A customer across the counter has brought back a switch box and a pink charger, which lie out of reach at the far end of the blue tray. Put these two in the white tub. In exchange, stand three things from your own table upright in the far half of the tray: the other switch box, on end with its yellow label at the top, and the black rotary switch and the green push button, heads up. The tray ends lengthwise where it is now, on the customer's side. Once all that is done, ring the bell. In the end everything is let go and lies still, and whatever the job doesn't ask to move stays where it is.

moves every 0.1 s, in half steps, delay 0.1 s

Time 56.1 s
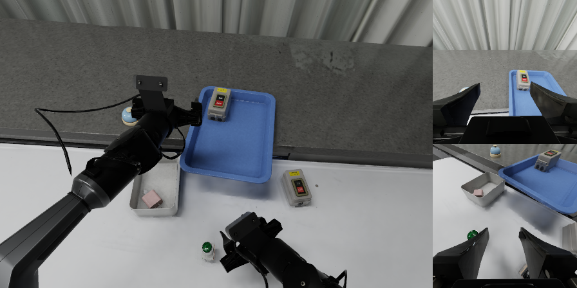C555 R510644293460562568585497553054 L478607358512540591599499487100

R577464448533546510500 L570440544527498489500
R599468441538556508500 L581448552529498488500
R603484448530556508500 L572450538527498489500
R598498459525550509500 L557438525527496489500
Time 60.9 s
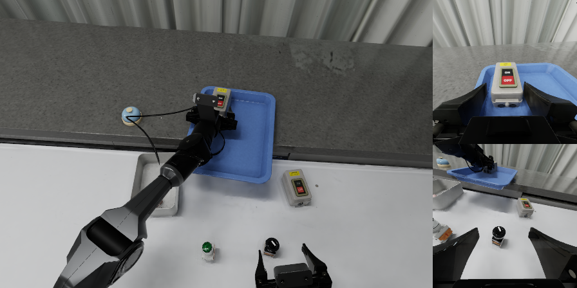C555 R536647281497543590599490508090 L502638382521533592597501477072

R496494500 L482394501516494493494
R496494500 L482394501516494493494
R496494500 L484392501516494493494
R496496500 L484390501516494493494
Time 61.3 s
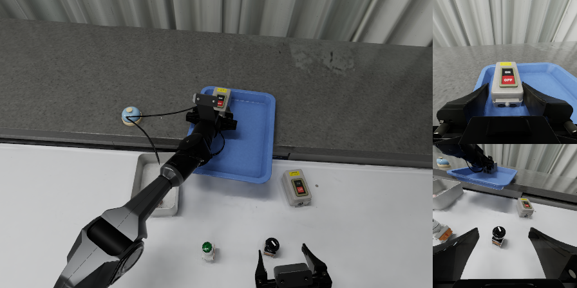C555 R536647281497543590599490508090 L502638382521533592597501477064

R496494502 L484390501516494493494
R496496500 L482392499516492493494
R496496500 L480392499514492493494
R496496500 L480364499518492491494
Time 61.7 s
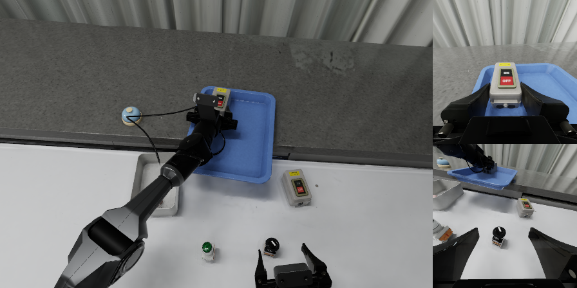C555 R536647281497543590599491508090 L502638382521533592597500477058

R496496500 L482336497524492491495
R496496500 L482314493526492491507
R498496500 L483294489527494489500
R498496500 L485288483527498487500
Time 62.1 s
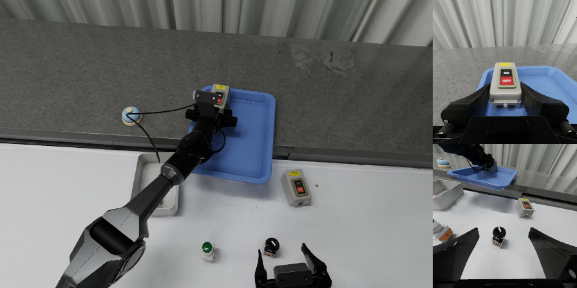C555 R536647281497543590599491508090 L501634383520532593598501479058

L485294479525500487500
L485304479523504487500
L481300479525504485500
L481314479525504485500
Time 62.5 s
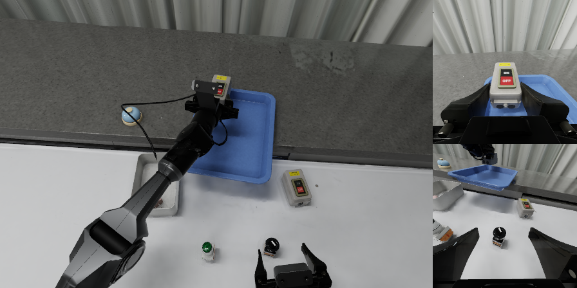C555 R535647281497543590599491508090 L502625383521530593597500478058

L481332481525500487500
L483340481525500489500
L487344481525500489500
L487344481525500489500
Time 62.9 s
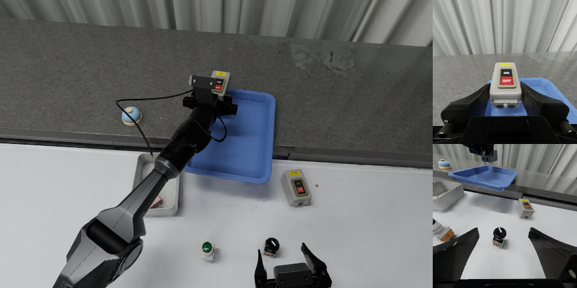C555 R535646281497543590599491508090 L501622383522530593597499477058

L487344481525500489500
L487344481525500489500
L487344481525500489500
L487346481525500489500
L487346481525500489500
L487346481523500489500
L487348481523500489500
L487348481523500489500
L487354481523500489500
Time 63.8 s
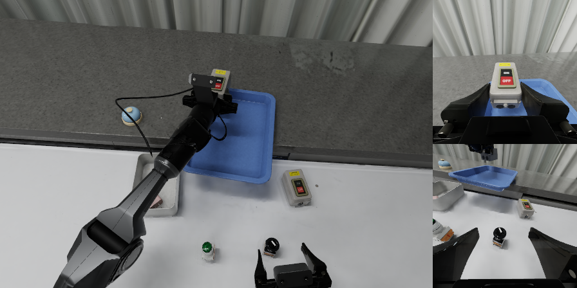C555 R535646281497543590599491508090 L501621383522529593597499477058

L487354481523500489500
L489354481523502489500
L489356481523502489500
L489354481525502489500
L489350481525500487500
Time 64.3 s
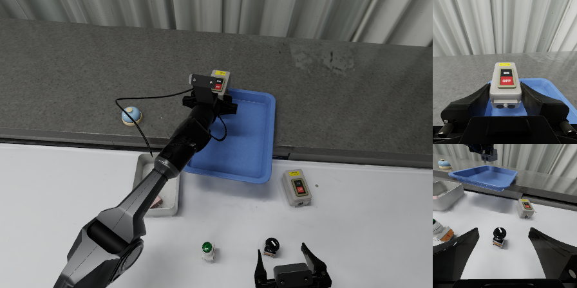C555 R535646281497543590599491508090 L501622383522531593597499477058

L489342481527500487500
L489336481527502487500
L489338481527502487500
L489338481527502487500
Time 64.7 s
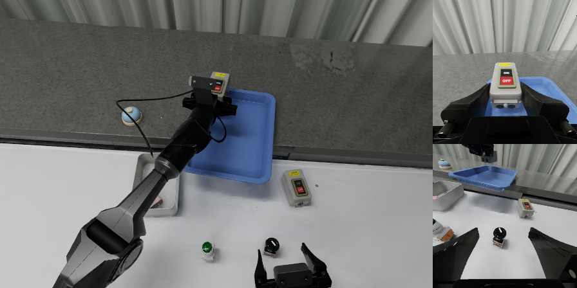C555 R535646281497543590599491508090 L501623383521531593598499478058

L489338481527502487500
L489340481527502487500
L489340481527502489500
L487340483527500489500
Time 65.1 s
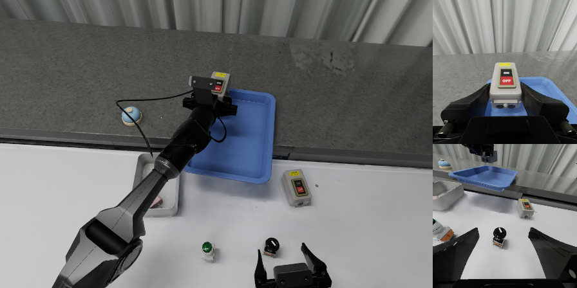C555 R535646281497543590599491508090 L501623382522531593597499477058

L487338483527500489500
L487340481527500489500
L487348481525500489500
L487352481523500489500
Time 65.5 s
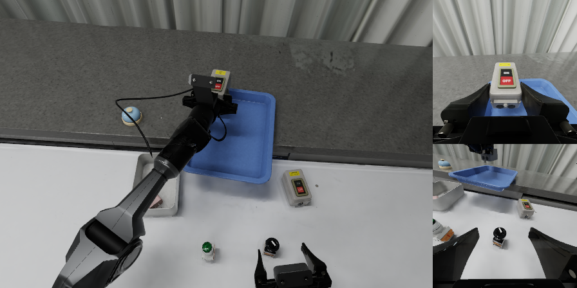C555 R535646281497543590599491508090 L501622383522530593597499478058

L485338475523502489500
L480328469521502489500
L459326444515500489500
L440324423510496491500
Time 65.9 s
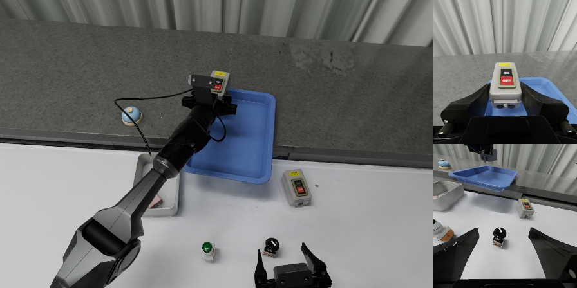C555 R535646281497543590599491508090 L500621381522532592597499477058

L414338396500492492500
L401350381494490494500
L391378370488488497500
L385406366484486499500
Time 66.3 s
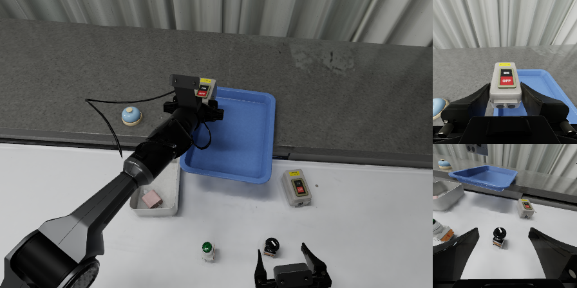C555 R535646281497543590599491508090 L491616369518542589598499481058

L385444366480484501500
L387472370478482503500
L395506381480482503500
L402532391482484503500
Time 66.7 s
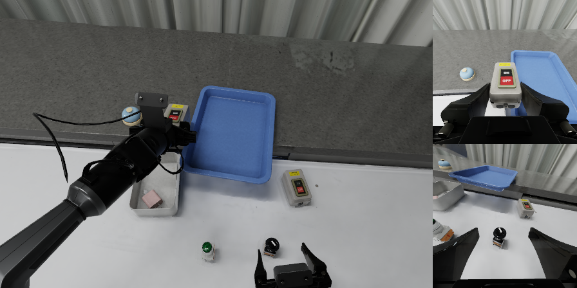C555 R535646281497543590599491508090 L474616348509558581599500489058

L426546420490486501500
L447550449498488500500
L473528479506494498500
L488510497512498497500
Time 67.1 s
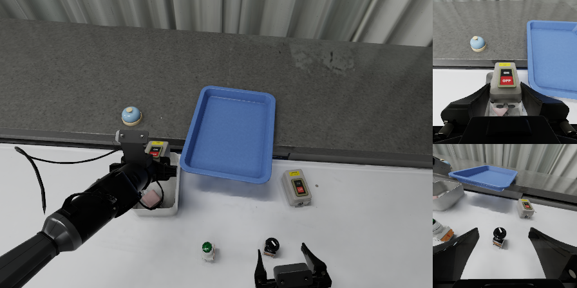C555 R535646281497543590599491508090 L460632331500570571600503497058

L494480506514500497500
L494466508512498497500
L494462508510498499500
L490462507508496502500
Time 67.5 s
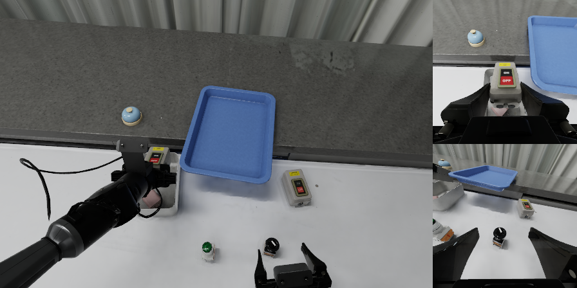C555 R535646281497543590599491508090 L460638330502569572600502496058

L490462507508496502500
L490462507508496502500
L490462507508496502500
L490462507508496502500
L490460507508496502500
L490462507508496500500
L494468504508498500500
L494470504506498500500
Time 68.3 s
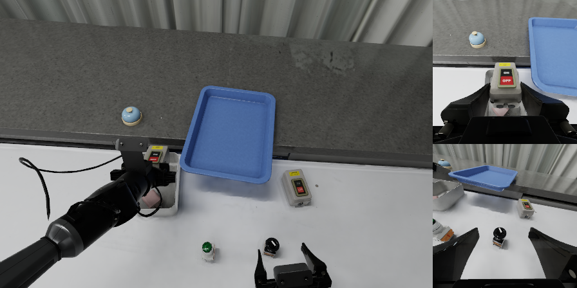C555 R535646281497543590599491508090 L459637330501569573600502497058

L494472504506498500500
L494472502506498500500
L496474502506498500500
L494474502
L494474502
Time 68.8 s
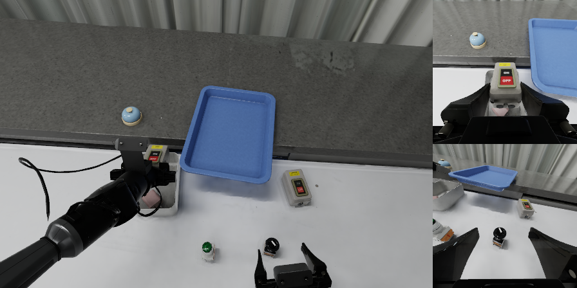C555 R535646281497543590599491508090 L459637331501568573600502497058

L496474502
L496474502
L496474502
L496474502
L496474502
L496478502
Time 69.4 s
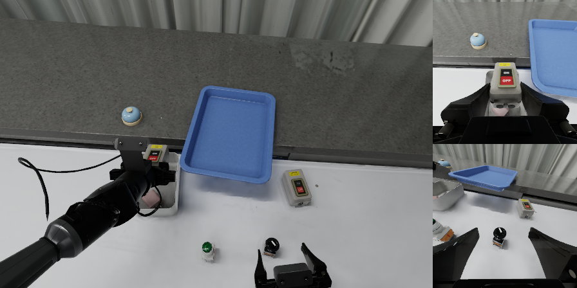C555 R535646281497543590599491508090 L459636331500568573600502498058

L498484502
L498492500
hold
hold
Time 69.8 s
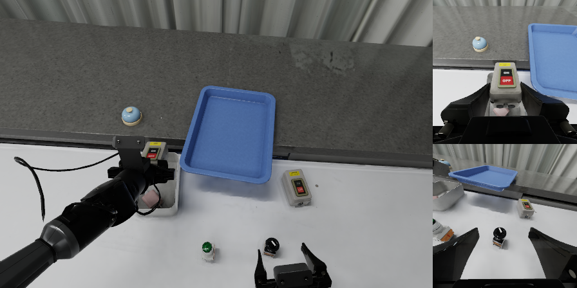C555 R535646281497543590599491508091 L459633331500567575600502498058

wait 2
L498504502498500500500
L496510504496500500500
L494514506494498498500
L492520506492498498500
L492524508490498499500
L494526506490498499500
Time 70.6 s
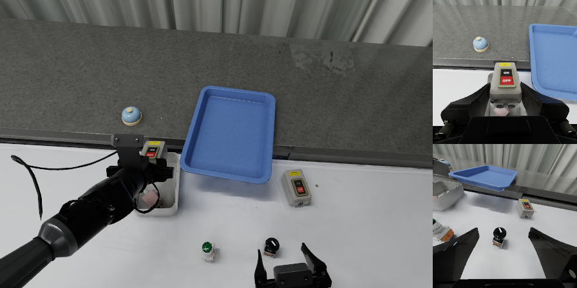C555 R535646281497543590599491508091 L458633331500568574600501499058

L496528506490498499500
L496528506492498498500
L496526506492498498500
L498528504
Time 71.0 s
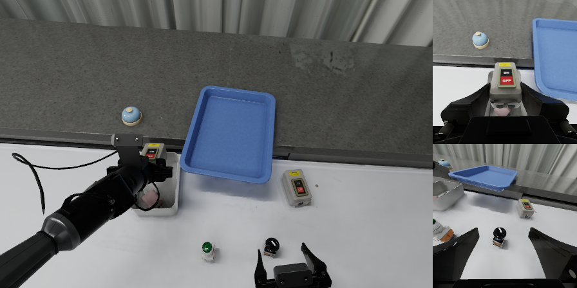C555 R535646281497543590599491508091 L457636332499570571600501500058

L500528504
L502528504
L502530502
L502532502
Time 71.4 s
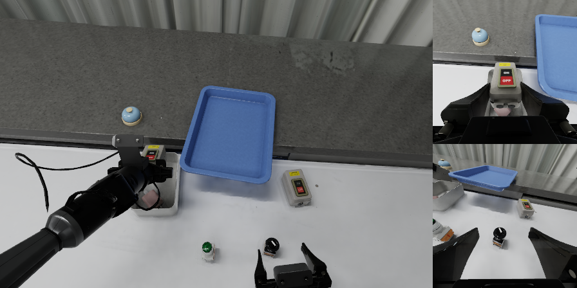C555 R535646281497543590599491508091 L457638332499572570600501501058

L502532500
L502534500
L502534500
L502532498
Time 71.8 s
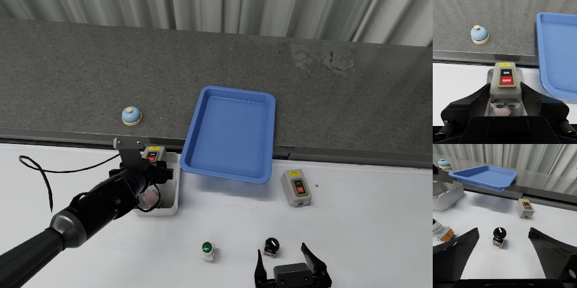C555 R535646281497543590599491508091 L457641333499571570600501501058

L502534498
L502534498
L502534498
L502536496
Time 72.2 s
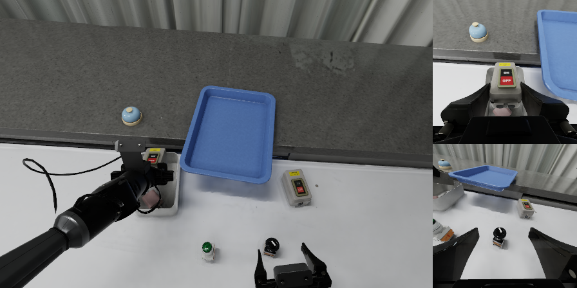C555 R535646281497543590599491508091 L457643333499571571600501501058

L502536496
L502534496
L502536494
L502536494
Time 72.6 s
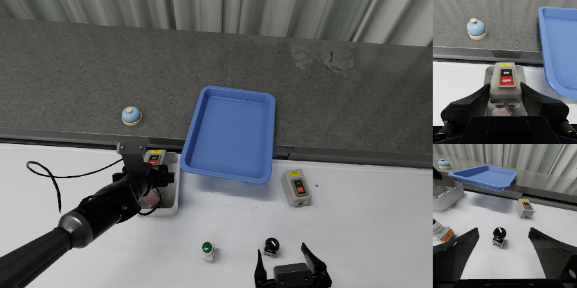C555 R535646281497543590599491508091 L457645333499571571600500501058

L502536494
L502536494
L500536492
L500536492
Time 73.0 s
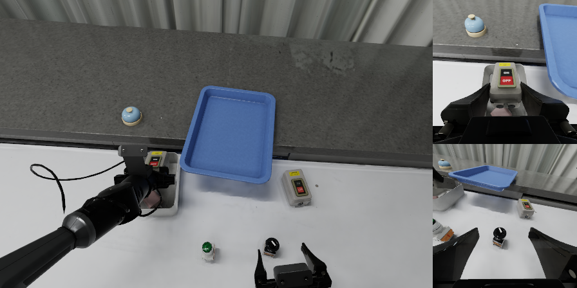C555 R535646281497543590599491508091 L457648333500570571600500500058

L498536492
L498538492
L498534492
L496536492494500502500
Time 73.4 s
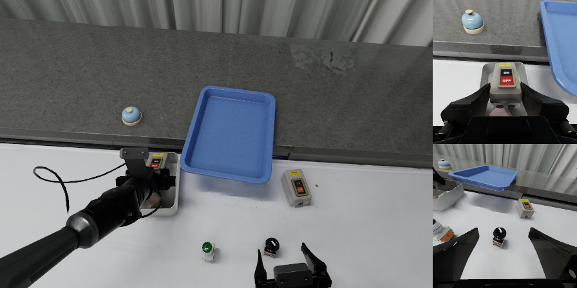C555 R535646281497543590599491508091 L457651333500570571600499500058

L495536490494498502500
L493534490494498502500
L493536490494498504500
L493536490494498504500
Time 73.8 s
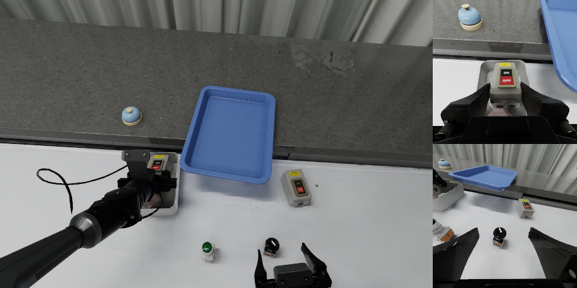C555 R535646281497543590599491508091 L458653333501570571600499499058

L491534490494498504500
L491534490494496502500
L489536491496496502500
L489534491496496502500
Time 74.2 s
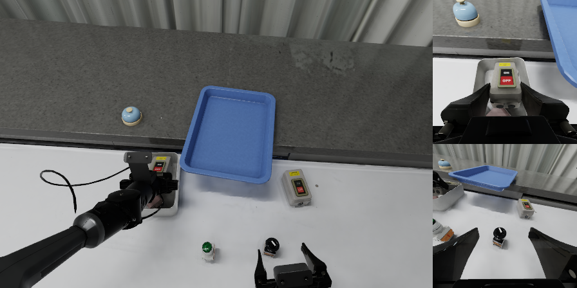C555 R535646281497543590599491508091 L458655333502570571600499498058

L487528491494496504500
L487528489494496504500
L485528489492496504500
L485528489492494504500
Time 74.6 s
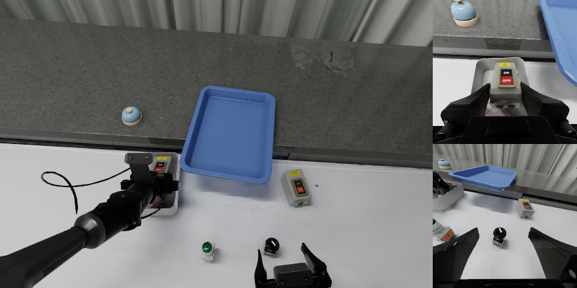C555 R535646281497543590599491508091 L459656334503570572600498497058

L485528489492494504500
L487528489492494504500
L485526489492494504500
L485526489492494504500
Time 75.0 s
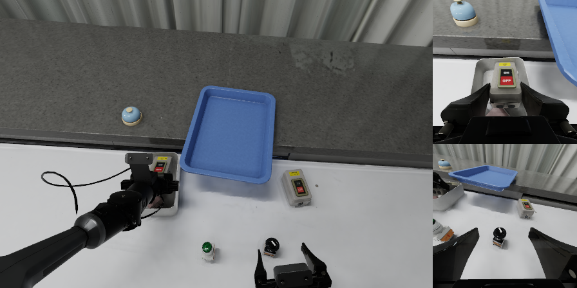C555 R535646281497543590599491508091 L459656334503570572600499497058

L485528489492494504500
L485526489494494504500
L485526489494492504500
L485526489492492504500
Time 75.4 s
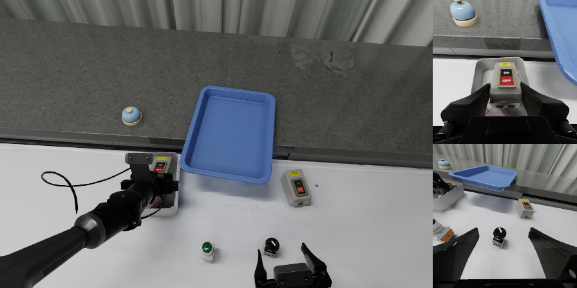C555 R535646281497543590599491508091 L459656333503570572600499497058

L485526489492494504500
L483526489492494504500
L483526489494494504500
L485526491494494504500
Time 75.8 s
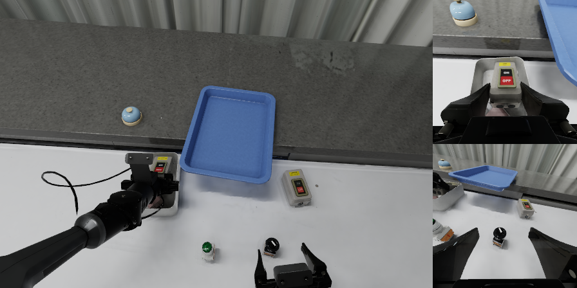C555 R535646281497543590599491508091 L459656333503570572600498497058

L485526489494494504500
L483526489492494504500
L483526489492494504500
L485526489492494504500
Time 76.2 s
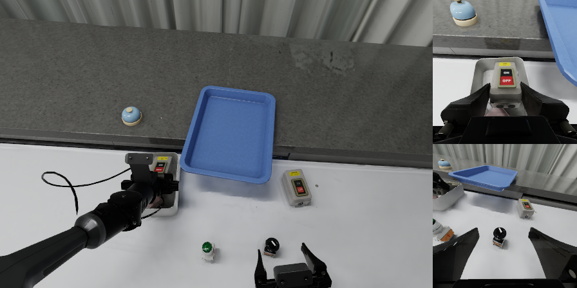C555 R535646281497543590599491508091 L459656333503570572600498497058

L485526489494494504500
L485526489494494504500
L483526491494492504500
L483526489492494504500
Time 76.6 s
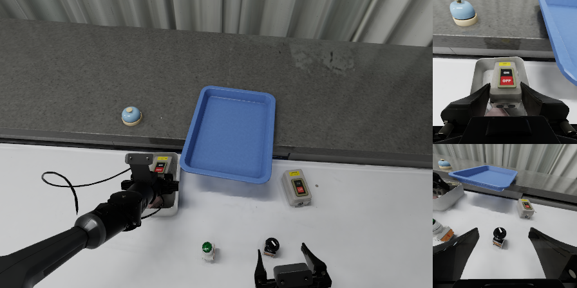C555 R535646281497543590599491508091 L459656333504570572600498497058

L483526489492494504500
R498512504498502504495 L483526489492494504514
R495524510496504508495 L485524489494492504513
R493542518495504512490 L485510487494494504508
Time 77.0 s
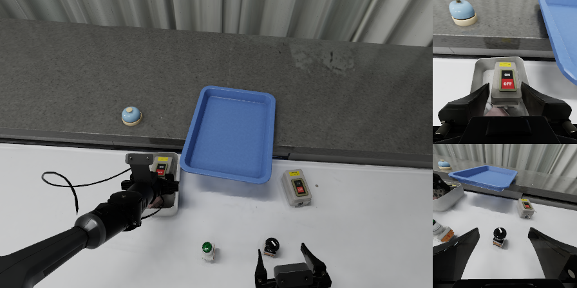C555 R535647282497543590599493507088 L459656333504570572600498497066

R493554526493504512490 L483496485494492504500
R496550528495502510490 L483474483494494504500
R499544526496502506490 L483458483494492504500
R501532522498502504490 L483438485492498504500
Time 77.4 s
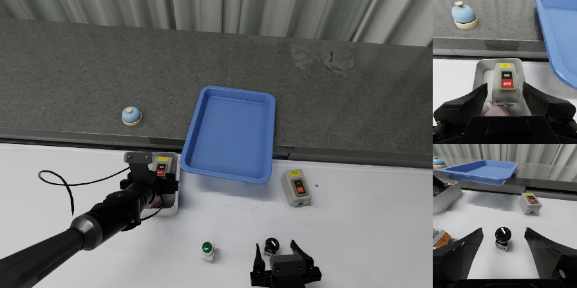C555 R533654286496545589600499505074 L459652332504570571600498496070

R505524522500502502490 L485426485490502505500
R507510516502502502490 L508422462502524502500
R507502512504504502490 L525422439514542495500
R509496510506504502490 L553464407516558491500
